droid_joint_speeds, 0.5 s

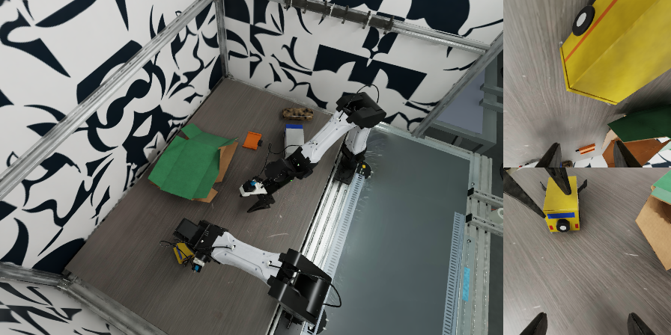R joints 53 104 51 19 1 1, 295 79 90, 52 65 -55, 78 -63 -1, 64. L joints -3 94 64 -42 23 -100, 348 222 96, 26 -41 -87, 96 12 24, 45. Camera 127 384 944, 22 -45 -87, -90 -44 0

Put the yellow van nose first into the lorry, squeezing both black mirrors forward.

[-0.18, -0.24, -0.16, -0.22, 0.04, 0.08, 0.30, 0.02, -0.06, 0.17, -0.25, -0.05, 0.07, 0.50]
